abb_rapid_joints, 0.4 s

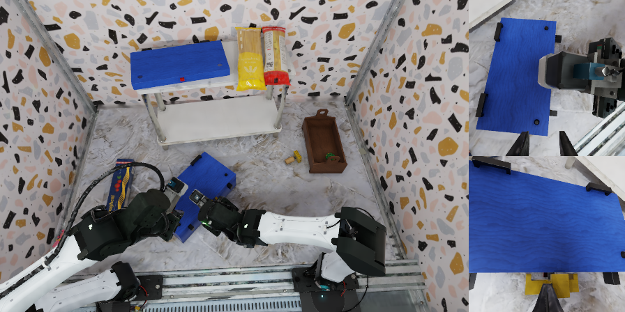R joints 69 89 54 -14 25 7, 209 47 120, 62 41 -67, 71 -66 25, 0. L joints -56 51 59 -61 -12 -15, 159 131 227, 51 -39 -77, -60 -80 1, 29. Camera -121 -12 949, 53 -3 -85, -5 -100 0
T_ROB_R: MoveAbsJ [69.3,89.0,54.2,-13.8,25.4,6.7], vmax, fine, tool0;
T_ROB_R: g_MoveTo 0.0;
T_ROB_L: MoveAbsJ [-56.2,50.9,59.0,-60.7,-12.5,-15.4], vmax, fine, tool0;
T_ROB_L: g_MoveTo 29.0;

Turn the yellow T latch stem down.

T_ROB_R: MoveAbsJ [60.5,86.2,50.2,-10.2,11.9,4.6], vmax, fine, tool0;
T_ROB_L: g_MoveTo 29.7;
